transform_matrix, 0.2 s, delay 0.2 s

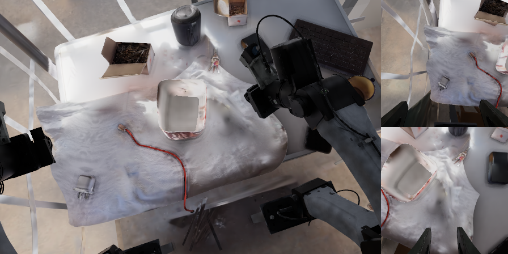R 280 -196 205, 51 22 -83, 31 -95 -7, 34. L 268 300 318, 47 3 -88, 2 -100 -2, 92. Camera 22 0 859, 33 -4 -94, -30 -95 -7
right matrix: 0.805 0.308 0.507 0.280 0.223 -0.949 0.222 -0.196 0.550 -0.066 -0.833 0.205; gripper: 0.034
left matrix: 0.884 0.023 0.467 0.268 0.011 -1.000 0.027 0.300 0.468 -0.019 -0.884 0.318; gripper: 0.092

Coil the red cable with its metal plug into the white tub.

right matrix: 0.734 0.416 0.537 0.267 0.315 -0.909 0.273 -0.203 0.601 -0.031 -0.798 0.208
left matrix: 0.884 0.022 0.468 0.268 0.011 -1.000 0.027 0.300 0.468 -0.019 -0.884 0.319
